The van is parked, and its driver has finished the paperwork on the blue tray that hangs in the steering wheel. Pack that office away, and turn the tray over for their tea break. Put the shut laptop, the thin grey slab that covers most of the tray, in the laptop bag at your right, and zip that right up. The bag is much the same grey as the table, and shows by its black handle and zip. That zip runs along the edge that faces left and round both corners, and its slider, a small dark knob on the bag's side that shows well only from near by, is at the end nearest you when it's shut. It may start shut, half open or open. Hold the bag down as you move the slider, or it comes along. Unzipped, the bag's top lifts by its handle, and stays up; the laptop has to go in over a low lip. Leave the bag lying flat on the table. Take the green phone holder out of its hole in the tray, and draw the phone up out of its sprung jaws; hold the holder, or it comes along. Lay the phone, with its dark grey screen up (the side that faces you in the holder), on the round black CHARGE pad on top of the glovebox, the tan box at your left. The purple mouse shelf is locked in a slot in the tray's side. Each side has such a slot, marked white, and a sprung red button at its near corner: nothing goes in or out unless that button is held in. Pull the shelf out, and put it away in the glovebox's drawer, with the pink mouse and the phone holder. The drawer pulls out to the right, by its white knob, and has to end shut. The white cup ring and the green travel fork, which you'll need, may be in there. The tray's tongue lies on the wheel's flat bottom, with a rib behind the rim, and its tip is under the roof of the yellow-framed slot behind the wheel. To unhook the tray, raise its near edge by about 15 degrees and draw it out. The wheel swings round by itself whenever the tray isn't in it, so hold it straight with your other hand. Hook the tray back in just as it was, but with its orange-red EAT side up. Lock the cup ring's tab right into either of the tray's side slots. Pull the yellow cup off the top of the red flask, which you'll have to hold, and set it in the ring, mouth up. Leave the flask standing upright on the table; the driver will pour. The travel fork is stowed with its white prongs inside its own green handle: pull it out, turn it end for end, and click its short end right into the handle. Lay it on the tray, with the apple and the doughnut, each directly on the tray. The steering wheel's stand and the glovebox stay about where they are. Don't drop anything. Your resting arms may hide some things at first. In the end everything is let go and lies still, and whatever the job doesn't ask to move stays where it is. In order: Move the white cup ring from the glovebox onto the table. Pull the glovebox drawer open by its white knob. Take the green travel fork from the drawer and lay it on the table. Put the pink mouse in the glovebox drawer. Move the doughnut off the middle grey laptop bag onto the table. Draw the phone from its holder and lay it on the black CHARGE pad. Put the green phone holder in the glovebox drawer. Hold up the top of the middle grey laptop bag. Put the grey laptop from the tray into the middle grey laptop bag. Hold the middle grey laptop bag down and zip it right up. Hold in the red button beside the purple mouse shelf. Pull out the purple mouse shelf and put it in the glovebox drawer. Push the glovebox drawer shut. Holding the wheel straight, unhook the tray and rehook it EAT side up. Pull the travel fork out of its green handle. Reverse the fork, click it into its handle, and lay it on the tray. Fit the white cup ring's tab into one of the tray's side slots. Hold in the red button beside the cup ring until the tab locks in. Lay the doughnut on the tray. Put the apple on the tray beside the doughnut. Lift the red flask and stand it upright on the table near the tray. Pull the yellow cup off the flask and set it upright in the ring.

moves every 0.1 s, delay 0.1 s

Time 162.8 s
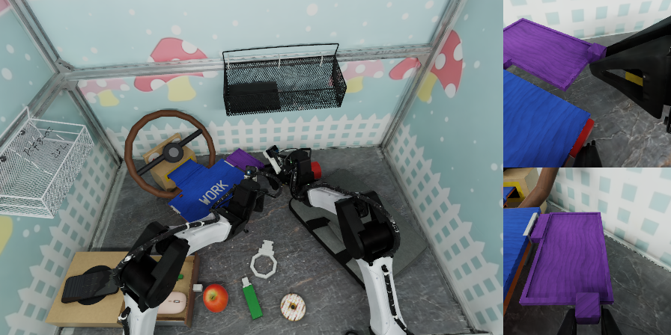C550 R502692408430536561566501575015 L495692385519552583598499478000

R527500527500505500490
R532498531501507500490
R531498529502508499490 L499501499
R530498525501510499490 L499501499
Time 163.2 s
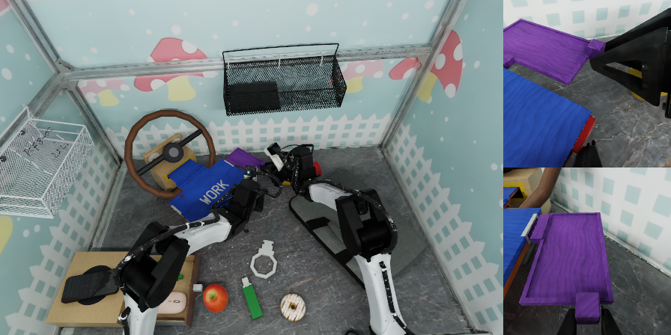C550 R502692411426535557561502579016 L495691385519551584598499478000

R530498523501512499490 L499502499
R530498523501512499490 L499502499
R530498523501512499490 L499502499
R530498523501512499490 L499502499
R529498522501512499490 L499501499
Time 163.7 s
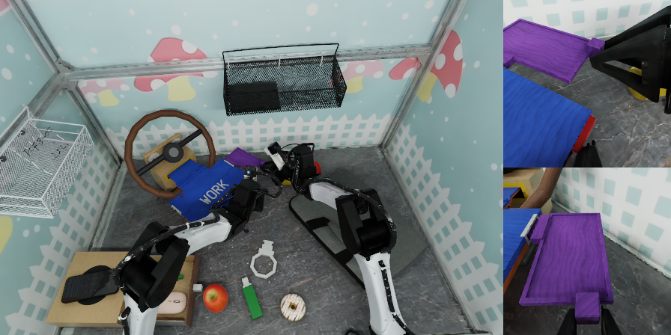C550 R503692411425535556560502580015 L495691385519551584598499478000

R528498521501512498490 L499501499
R522499516501509499490 L499502499
R491501495 L499501499
R462502479500489500490 L499501499
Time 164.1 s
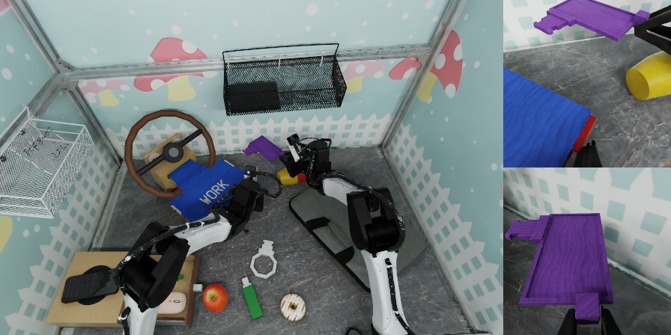C550 R522691423441536572577500564015 L495691385519551584598499478000

R457502476499487501490
R472503482499489500490 L499502499
R493502491499494500490 L499502499
R508503499 L499501499
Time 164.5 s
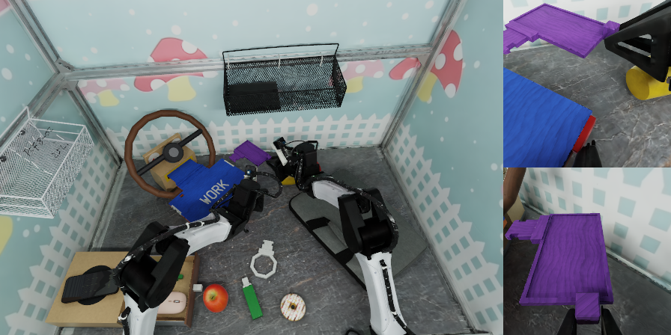C550 R509691417433535565570500572015 L495691385519551584598499478000

R510504501
R506504500
R500504498
R497504496
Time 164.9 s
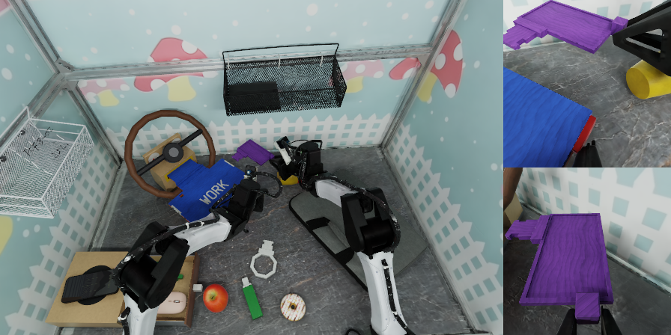C550 R512691418433535566570500571015 L495691385519552584598500478000

R497504496
R498503497
R499501498
hold
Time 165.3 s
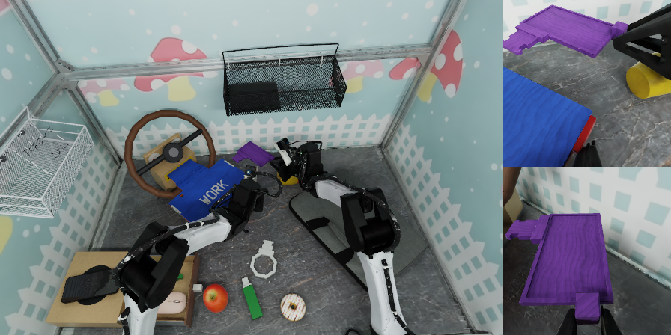C550 R512692417433536565570501572015 L495691385519552584598500478000

R499498500
R499497500
R499497500
R499497500
R499497500
R499497500
R499497501
R500497501
R500498501
R500497501
R500497501 L500502488498498500540
R500498501 L500503476496496500540
R500497501 L493503454488489501540
R500497501502500501490 L484501441482483500540
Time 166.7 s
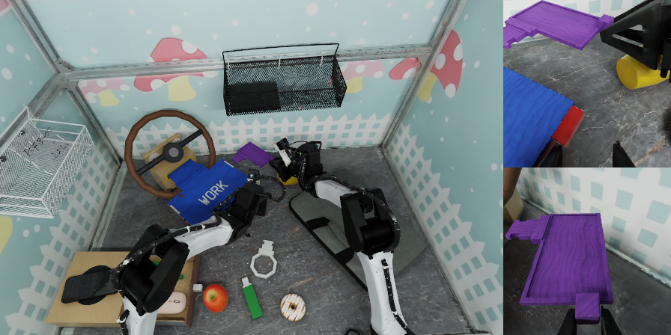C550 R511693417433537565570501572015 L495692379517555581598500480045

R502495498 L485488429473477497540
R505493496504499501490 L481481424467471495527
R518492483504498501490 L489478429465470491511
R530487472505497501490 L505480429465472487500
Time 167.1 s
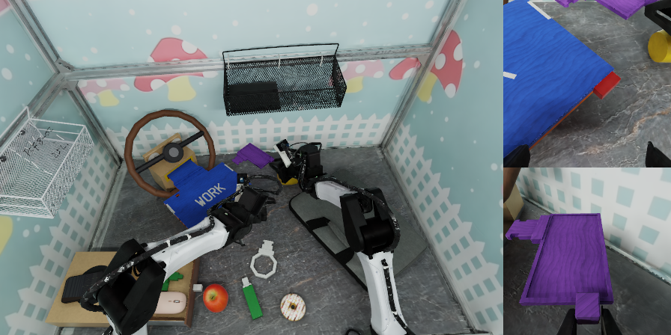C550 R512695416433537564569502572015 L487684366498570571600497505089

R541479463506496502490 L516493428463474485500
R550477463507497502490 L523505427460476484500
R552479462508497502490 L528520430457476483500
R550482460507496501490 L530529431455476483500
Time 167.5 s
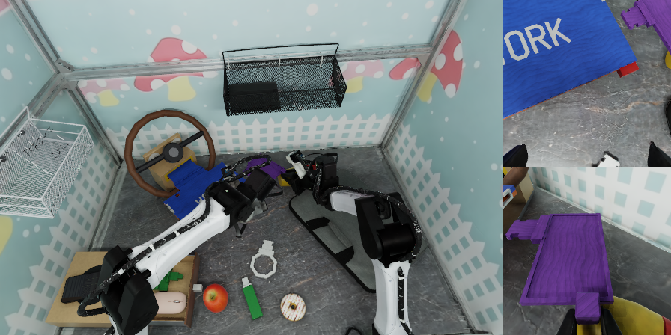C550 R524695402432539563569503572016 L485672356490585552592489537090

R546485457507495501490 L532529433455477483500
R545486456506496501490 L534524436457477482500
R537487452507498501490 L534519445464482484500
R529488450507500501490 L531517454470486486500
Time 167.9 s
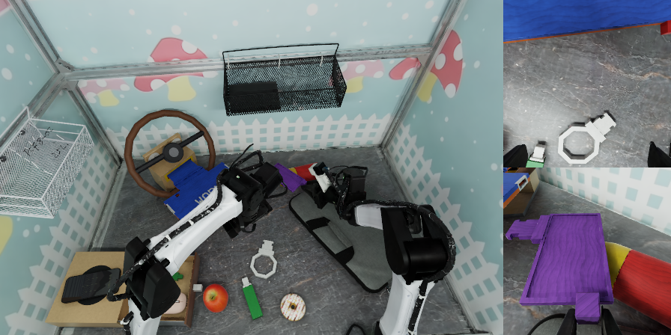C550 R540694387433538564569502572016 L488676346492597522578492562090

R507490448506502501490 L527514465478493489500
R491491449506504501490 L526513474485499492500
R478493453505506501490 L526511477488502493500
R469495456504507502490 L527511478489503493500
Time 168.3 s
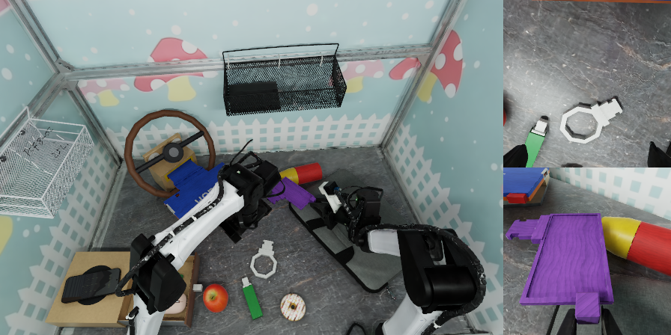C550 R542693369434537566571500571016 L488678342495599510571497570090

R468497459504509502490 L526511478489503493500
R470498461503511503490 L526511478489503493500
R472498462503512503490 L526511479490503494500
R474497464503513503490 L526511479490503494500
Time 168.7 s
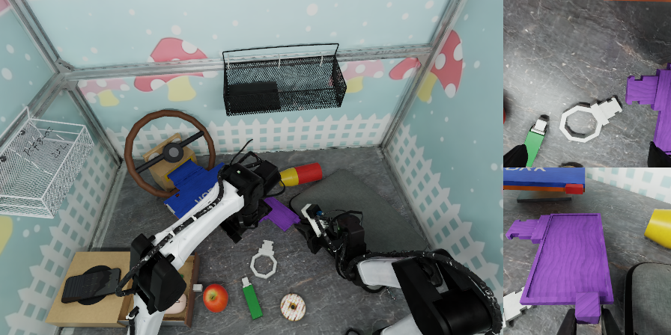C550 R525696349435537566571499571016 L489678342496600509571497571091

R474496464503513503490 L522510481491503494500
R473497463502513504490 L519506483492503494500
R474498465502508503490 L513501488494502495500
R476500467501504503490 L507501493496501497500
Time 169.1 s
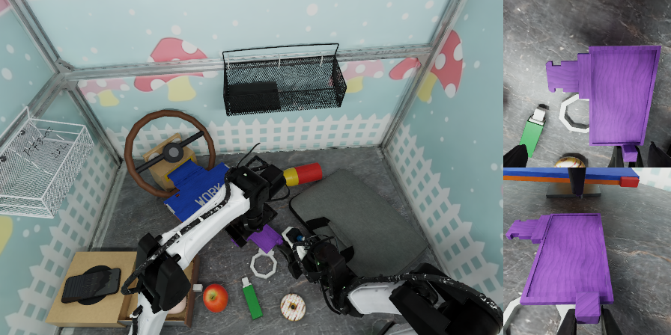C550 R512697334435537566571499571016 L493680338498600503572499569091

R489498485501505503490 L503500497
R500497498501506503490 L501500498
R506498506501507502490
R507499507501506502490
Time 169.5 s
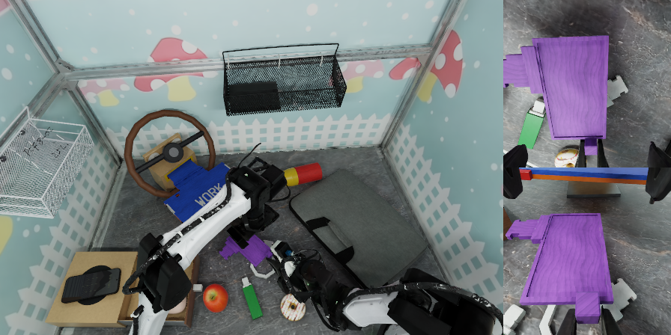C550 R506697326434537565570499572016 L494680337501600500572500569091

R506499505501504501490
R505500504500504501490
R504501503
R503501503
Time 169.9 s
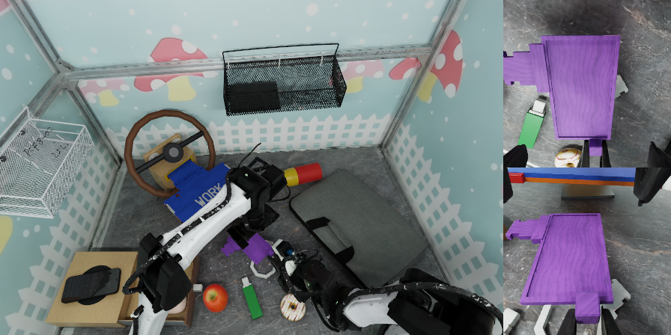C550 R507697327436536568572499569016 L494680337501600500572500569091

R502501501
hold
hold
hold
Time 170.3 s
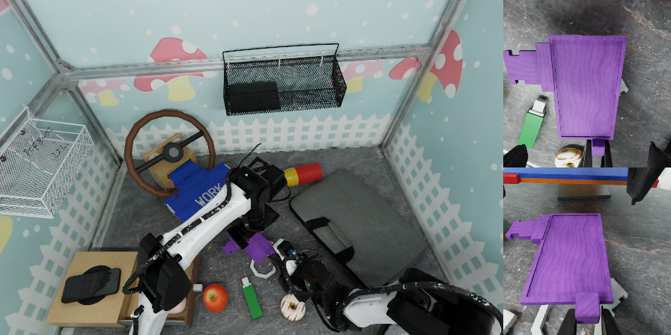C550 R508697328437535569573499568016 L494680337501600500572500569091

hold
L503511507504500497500
L506522513507501493500
L504531511506501493500
L505526511507500492500
L505518508506500493500
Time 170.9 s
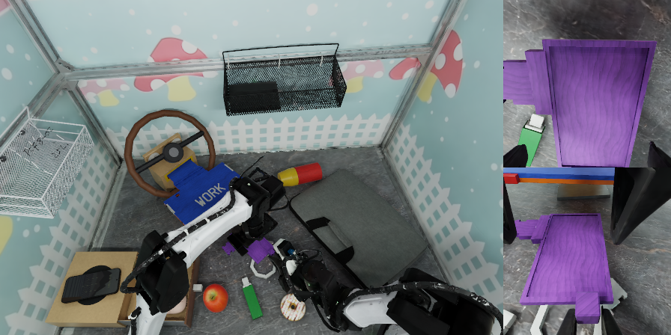C550 R508697328437535569573499568016 L493692336499600498573502568091

L502515505504500495500
L503505505504500495500
L503497506504500495500
L504491507504500495500
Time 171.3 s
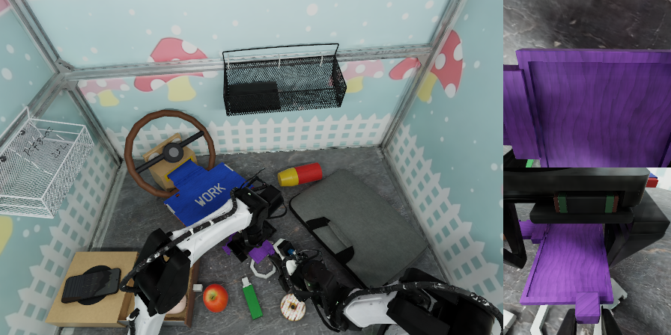C550 R508697328437535569573499568016 L493700335499600498573502568091

L504489506504500496500
L502489505503499496500
L502489504503499496500
L502490504502499496500
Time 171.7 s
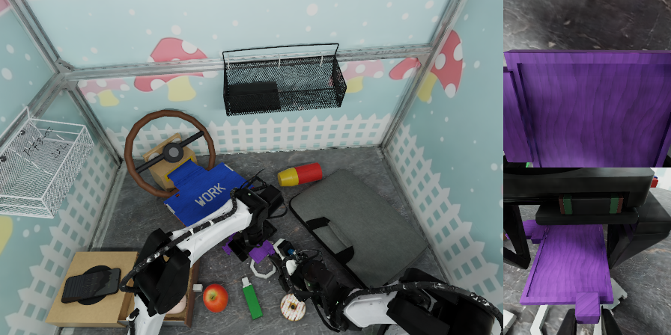C550 R508697328437535569573499568016 L493699336501600500573499568091

L501493502
hold
hold
hold
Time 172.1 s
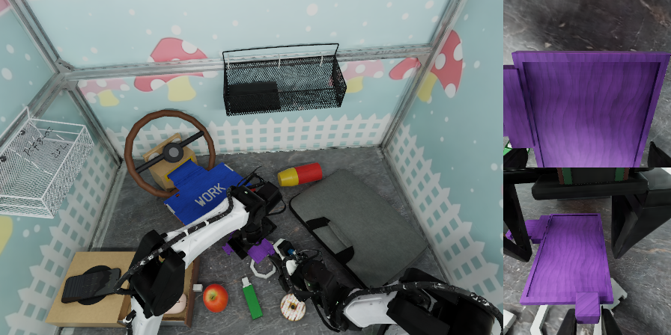C550 R508697328437536569573499568016 L494697337504600502573496569091

hold
hold
hold
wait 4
L499501500500500501460
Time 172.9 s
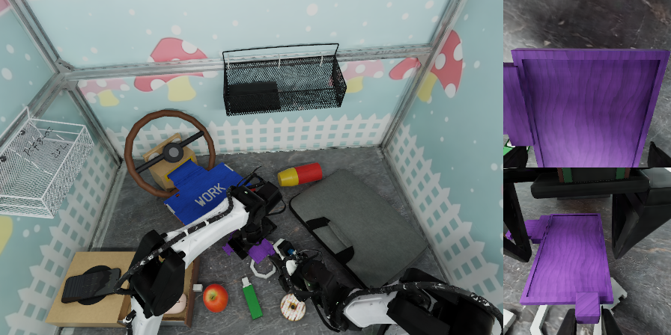C550 R508697328437536569573499568016 L494697337504600501573496569091

L499501500500500501460
L500501500500500501460
L499501500500500501460
L499501500500501501460
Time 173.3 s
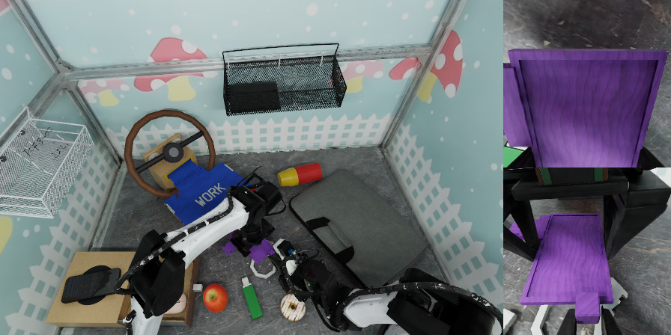C550 R508697328437536569573499568016 L494697337504600502573496569072

L499501500500501501460
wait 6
R500501501500500500536
R501502500500500500536
R506504496499500498527
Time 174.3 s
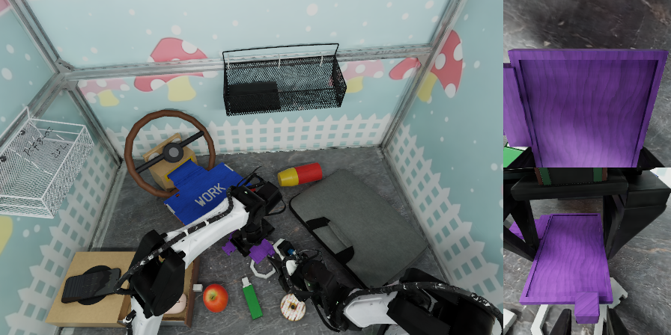C550 R508697328437536569573499568036 L494697337504600502573496568072

R510506492498500496500
R519504483497500495500 L499500498499499501490
R526503477496501494500 L498500496498499501490
R526499475497500495500 L495487494498500502490
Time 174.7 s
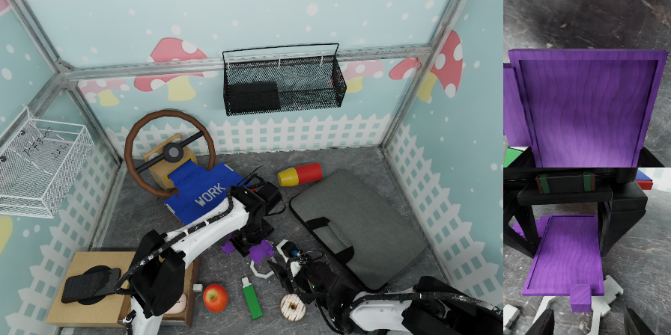C550 R511694326437535569574499568050 L493697337503600501574497568072

R521498477497500496500 L493475493498502502490
R513504485497499496500 L485461491500508500490
R506510491497499496500 L477452490503514498490
R503516495496500495500 L456460481504522498490
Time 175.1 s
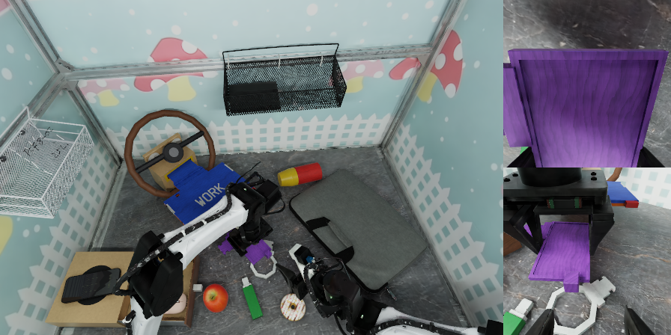C550 R515686321435529571574500568050 L491692335500600499576500564072

R502516495496500495500 L439470474504528498490
R502515496497500496500 L427484465502532500490
R502512496497499497500 L428491467502533500490
R501511496497499497500 L432493469503534499490
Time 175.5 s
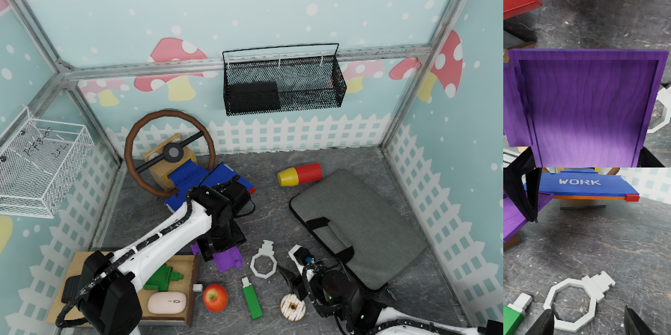C550 R516688320436532570574499568050 L470684325499600498589501545072

R501509496498499498500 L435493470504534499490
R500509496498499498500 L440498475505532498490
R500507497 L445503478505529499490
R500503499 L453513482505525499490
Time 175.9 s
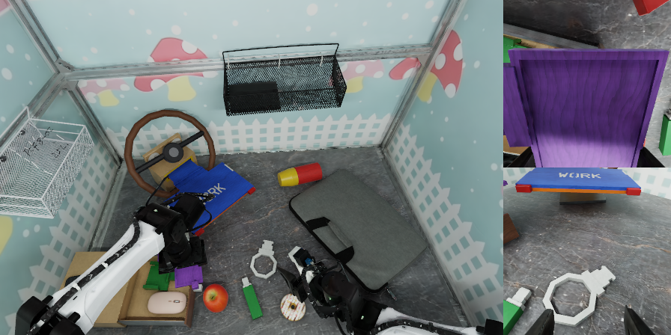C550 R516690320436534569573498568050 L446684315499600498598501519071

L460520486505522499490
L468522488504515499490
L473520490504509499490
L486511498505506498490
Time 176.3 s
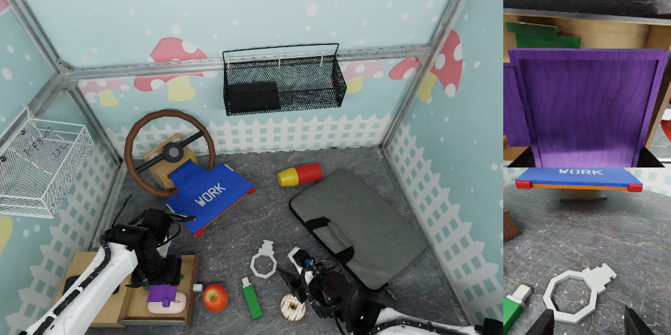C550 R516691319437535569573498568050 L430691306498600496600502503071

L495504504505504498490
L501499509506503498490
L503499508505502498490
L502499507505501498490
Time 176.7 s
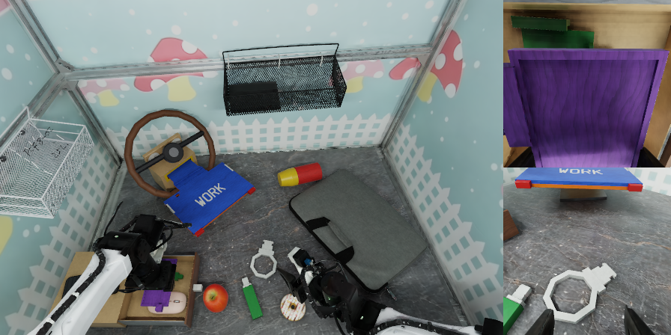C550 R516691319437535569573499568050 L429693306498600497600502499071

L502499506505500498490
L502499505504499498490
L502499503
L502500501
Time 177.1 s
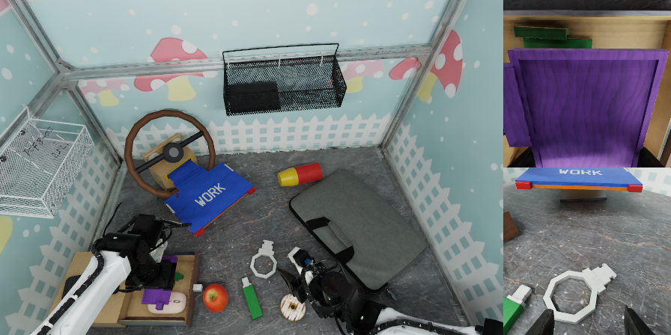C550 R516691319437535569573499568050 L429692307498600500600502499071

hold
hold
hold
hold
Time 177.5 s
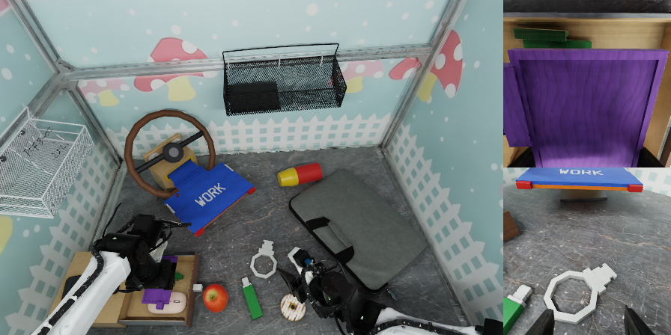C550 R516691319436535569573499568050 L429692307499600501600501499071

hold
hold
L501507504501500500490
L502515508503500500490
L502522507
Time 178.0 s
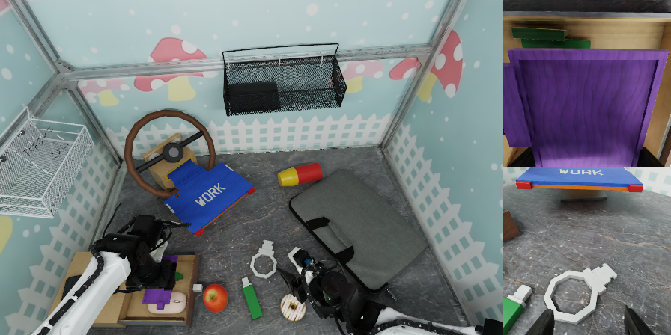C550 R516691319436535569573499568050 L429693307499600501600501499071

L502525507
L501526503500500500490
L501526499498500501490
L501517499
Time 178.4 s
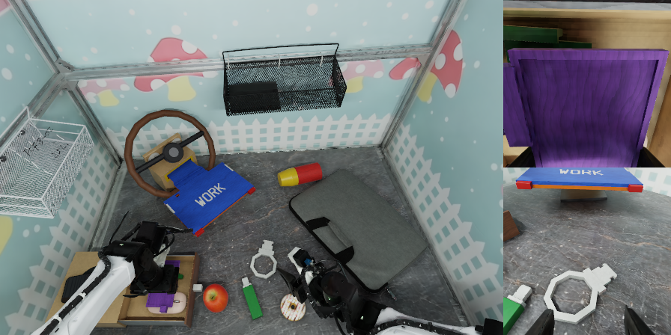C550 R516691319436535569573499568050 L429701307499600501600501500071

L501509502
L501502504
L501502503
L500502502
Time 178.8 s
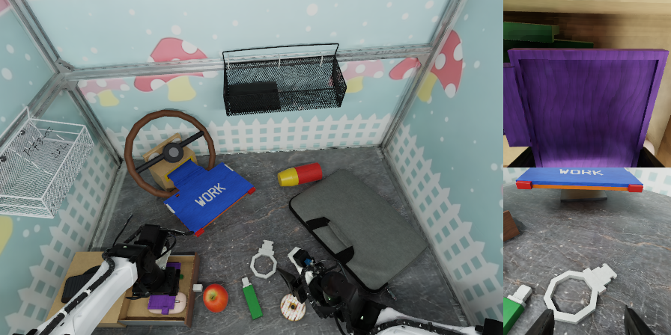C550 R516691319436535569573499568050 L429704307499600501600501501071

L500502501
hold
hold
hold
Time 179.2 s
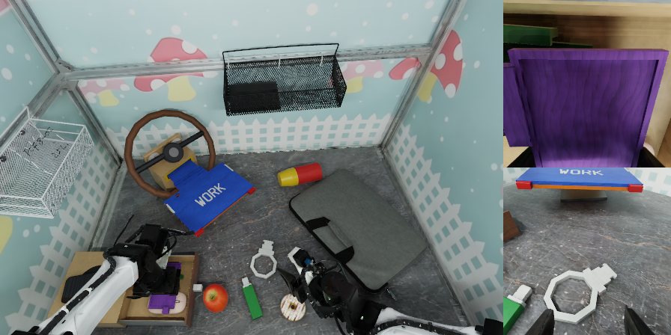C550 R516691319436535569573499568050 L429704307499600500600501501071

hold
hold
hold
hold
L500499500500501500514
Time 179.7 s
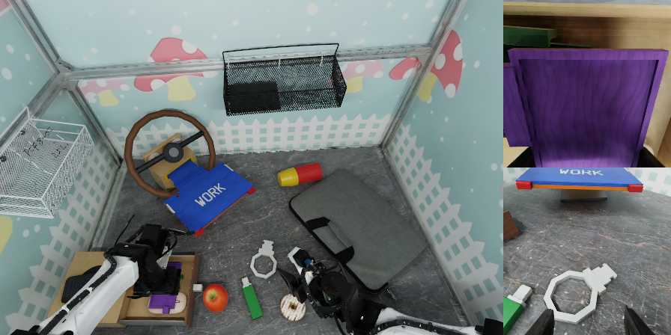C550 R516691319436535569573499568050 L429704307499600500600501500071

L500499499500501500513
L499496495498501500512
L499492491496500500500
L499475493497498500500
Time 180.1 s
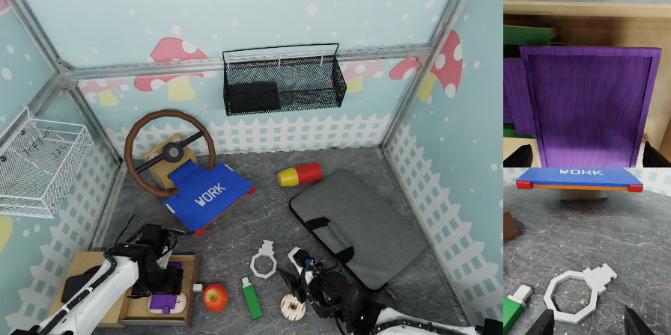C550 R516691319436535569573499568050 L429704307499600499600501500083

L499458498499496501500
L515452517509494500500
L531456529517492501500
L550472535521492500500
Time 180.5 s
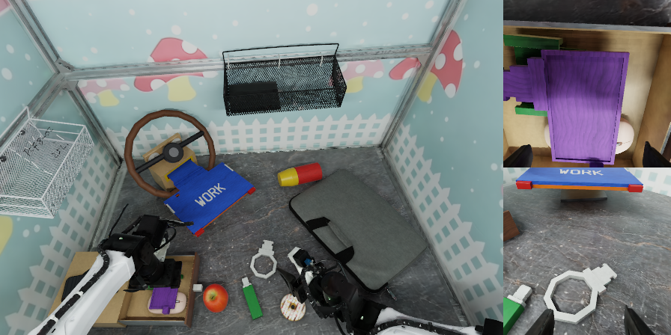C550 R516691319436535569573499568050 L432693310499600504600501501083

L560482540525491500500
L564490543526492498500
L567493546526493497500
L559506542521494496500
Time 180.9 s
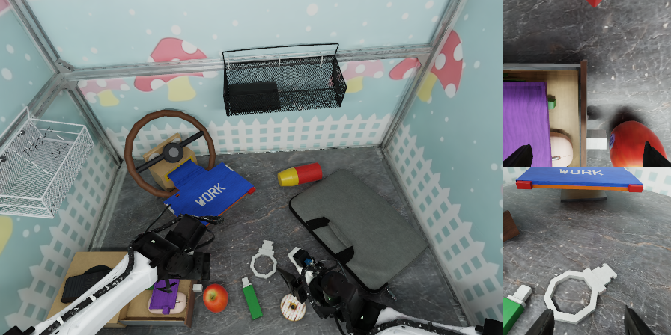C550 R516691319436535569573499568050 L453690316500597523600500498083

L552518536517495496500
L534530526511497497500
L520537517507499499500
L491530508503501501500
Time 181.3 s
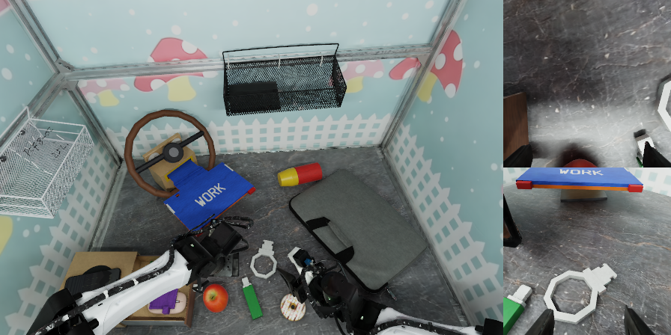C550 R516691319436535569573499568050 L469697323502594533600499497083

L470520504502503502500
L453507503502503501500
L446498503503504500500
L444495502503506500500
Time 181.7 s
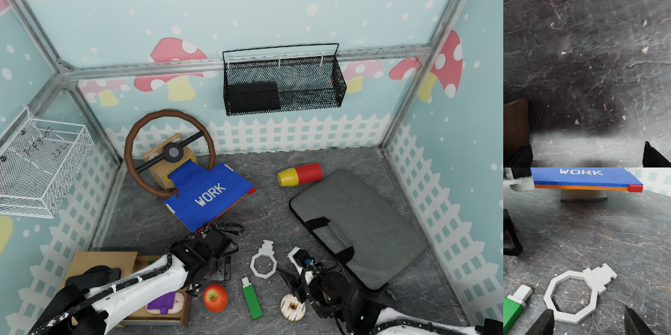C550 R516691319436535569573499568050 L460705323501595532600500498083

L442498500501507502500
L442500498501507502500
L442501498501507502500
L446501497501506502500
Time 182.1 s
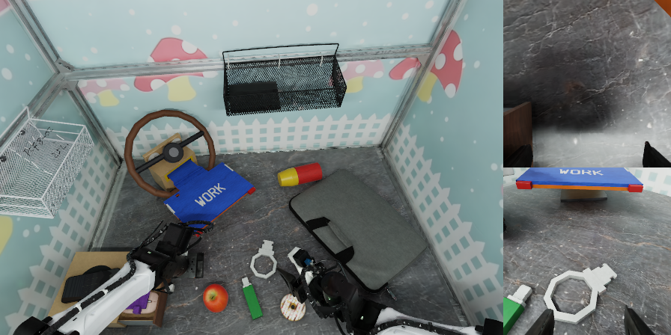C550 R516691319436535569573499568050 L440704324502594533600499499083

L450501497501505502500
L462501497501505501500
L470501497501505501500
L475501497500503501500
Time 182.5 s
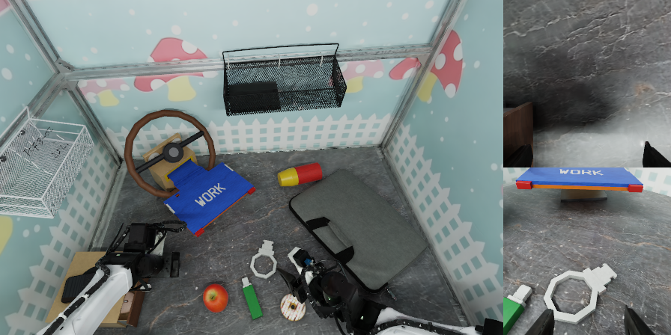C550 R516691319436535569573499568050 L424704325501594534600499500083

L475501498500500501500
L483501498
L490501498
L492501498
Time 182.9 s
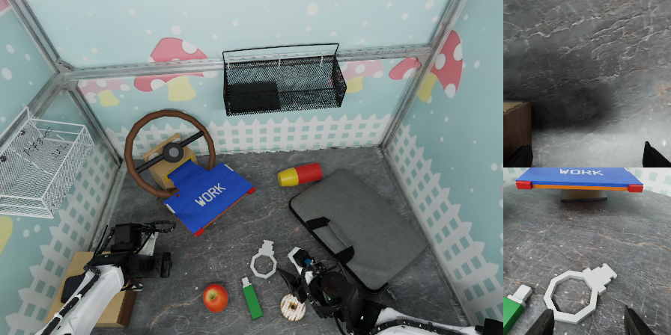C550 R516691319436535569573499568050 L419704325502594534600498499083

L492501498
L492501499
L491501499
L492501499
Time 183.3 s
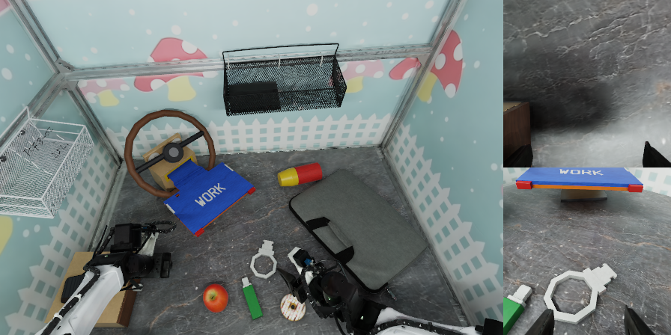C550 R516691319436535569573499568050 L419704325503594534600498498083

L492501499
L493501499
L493501499
L494501499
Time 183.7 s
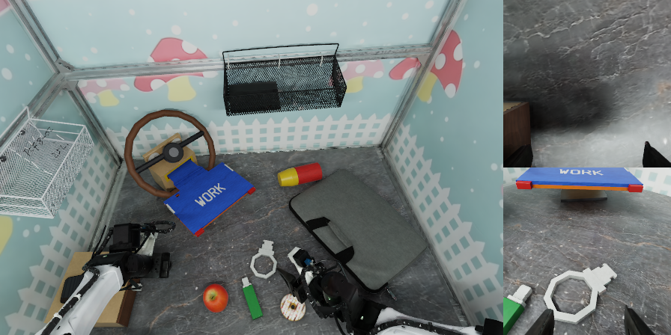C550 R516691319436535569573499568050 L419704325503594534600498498083

L494501499
L494501499
L494501499
L494501499
L495502499
L495502499
L496502498
L496502498
L496502498
L496502498
L497501498
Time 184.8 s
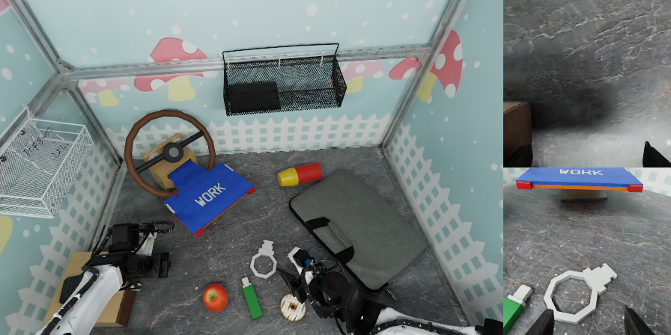C550 R516691319436535569573499568050 L418704325502594535600499499083

L498502498
L500502498
L500502498
L501502498
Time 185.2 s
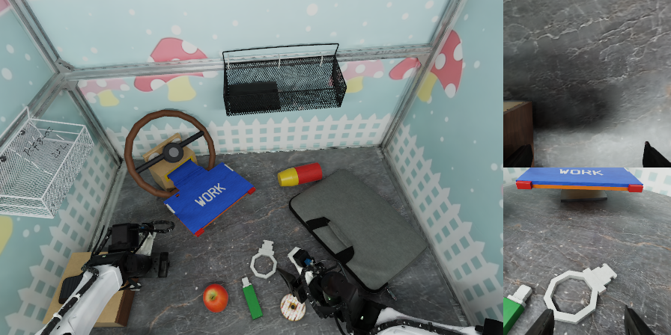C550 R516691319436535569573499568050 L417704325500594535600500499083

L501501498
L501501498
L501502498
L501501498
L501501498
R491492504494501511530 L506492492496499499478
R482484508488501522530 L511483485493497499478
